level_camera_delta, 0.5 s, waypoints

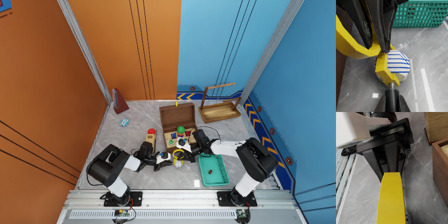R 60 815 329, -85 49 -20, -2 35 94, 10. L 3 850 312, 90 43 2, 2 0 -100, 15. Camera 879, -1 76 65, 100 1 0

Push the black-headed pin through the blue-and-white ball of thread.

R500501501500500499490 L503500501500502498485
